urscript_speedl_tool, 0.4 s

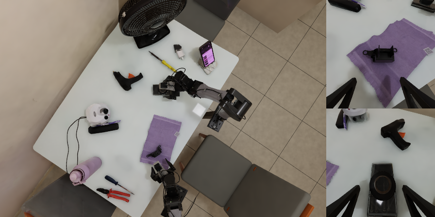R 8 1168 177, -75 66 -2, -1 1 100, 92. L -24 1162 -281, -37 72 59, 85 1 53, 92. Camera 1227, 0 100 5, 100 0 0

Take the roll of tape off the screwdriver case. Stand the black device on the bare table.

speedl(in_tool([0.003, 0.008, 0.029, -0.01, 0.00, 0.00]), a=5) # right
rq_move(0) # right
speedl(in_tool([0.020, 0.020, 0.075, -0.01, 0.01, 0.01]), a=5) # left
rq_move(0) # left
